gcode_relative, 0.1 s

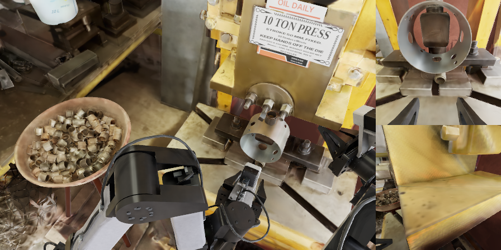R 445 -156 227, 50 87 0, 87 -50 1, 0. L 352 -45 74, 99 0 -14, 0 -100 -3, 51. Camera -87 -100 757, 59 30 -76, 45 -89 0

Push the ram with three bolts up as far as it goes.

T1 G91 G1 X0.0 Y0.0 Z0.0 A0.2 B0.2 C-0.1 S0.0
T2 G91 G1 X0.0 Y0.0 Z0.0 A0.0 B0.0 C0.0 S50.4
